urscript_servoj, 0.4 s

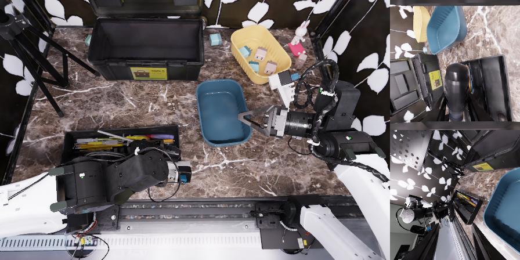R joints 3 55 38 -20 -67 23, 221 -136 240, 26 94 -23, 45 -32 -83, 56. L joints -73 60 43 -37 -33 44, 166 78 156, 65 -30 -70, -70 14 -70, 36. Camera 0 0 700, 38 -3 -93, -1 -100 3
servoj([0.0582, 0.9516, 0.6588, -0.3562, -1.1751, 0.4046]) # right
rq_move(104) # right
servoj([-1.2700, 1.0494, 0.7564, -0.6489, -0.5804, 0.7607]) # left
rq_move(158) # left

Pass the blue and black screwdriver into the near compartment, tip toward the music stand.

servoj([-0.0403, 0.8474, 0.7270, -0.6702, -1.0792, -0.0074]) # right
rq_move(103) # right
servoj([-1.1279, 1.1859, 0.9117, -0.9648, -0.2561, 0.6598]) # left
rq_move(255) # left
